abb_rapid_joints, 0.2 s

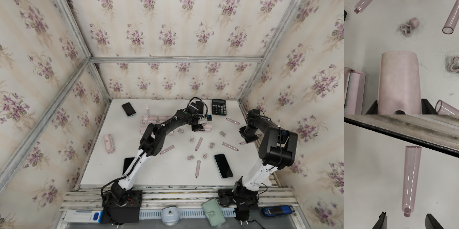R joints -20 104 69 -47 10 55, 323 -444 58, 8 -20 -98, -96 -28 -3, 44. L joints -42 147 129 -35 29 42, 412 -174 74, 7 -71 -70, -99 2 -12, 46. Camera -133 56 875, 63 -2 -77, -2 -100 1
T_ROB_R: MoveAbsJ [-19.6,103.8,68.8,-47.0,9.5,54.6], vmax, fine, tool0;
T_ROB_R: g_MoveTo 44.0;
T_ROB_L: MoveAbsJ [-42.2,147.2,129.1,-35.2,28.7,42.3], vmax, fine, tool0;
T_ROB_L: g_MoveTo 45.7;

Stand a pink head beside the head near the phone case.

T_ROB_R: MoveAbsJ [-20.3,104.8,70.1,-47.8,13.2,57.4], vmax, fine, tool0;
T_ROB_R: g_MoveTo 42.8;
T_ROB_L: MoveAbsJ [-42.2,146.9,129.0,-35.5,28.3,42.3], vmax, fine, tool0;
T_ROB_L: g_MoveTo 40.6;
